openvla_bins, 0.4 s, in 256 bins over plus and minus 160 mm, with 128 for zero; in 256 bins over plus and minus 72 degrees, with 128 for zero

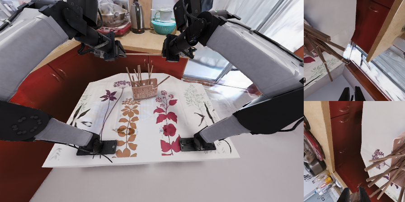R 63 -244 451, -35 -19 92, 1 98 21, 13. L -140 -235 433, 46 -9 88, -1 -100 -9, 9. Camera 563, 3 -58 -82

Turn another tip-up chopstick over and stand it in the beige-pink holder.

128 128 128 128 128 128 0 128 127 127 129 128 128 132
